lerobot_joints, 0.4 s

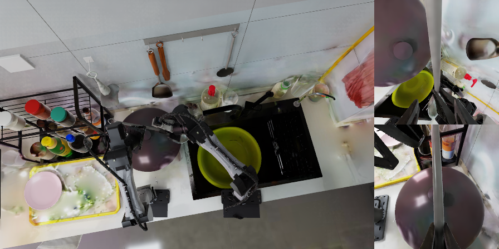R joints 42 101 98 -45 -32 -26, 284 150 261, 7 77 -63, 99 -13 -5, 12. L joints 14 70 93 -82 24 -60, 259 225 321, 56 -28 -78, 73 -28 63, 47. Camera -4 11 1423, 26 2 -97, 0 -100 -2
{"right_j1.pos": 42.3, "right_j2.pos": 101.3, "right_j3.pos": 98.3, "right_j4.pos": -44.6, "right_j5.pos": -31.7, "right_j6.pos": -25.9, "right_grip.pos": 13, "left_j1.pos": 14.2, "left_j2.pos": 70.1, "left_j3.pos": 92.7, "left_j4.pos": -81.6, "left_j5.pos": 24.3, "left_j6.pos": -60.1, "left_grip.pos": 51}

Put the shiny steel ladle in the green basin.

{"right_j1.pos": 42.3, "right_j2.pos": 101.3, "right_j3.pos": 98.3, "right_j4.pos": -44.8, "right_j5.pos": -31.7, "right_j6.pos": -25.9, "right_grip.pos": 0, "left_j1.pos": 9.7, "left_j2.pos": 59.1, "left_j3.pos": 76.8, "left_j4.pos": -64.2, "left_j5.pos": 18.9, "left_j6.pos": -65.7, "left_grip.pos": 50}
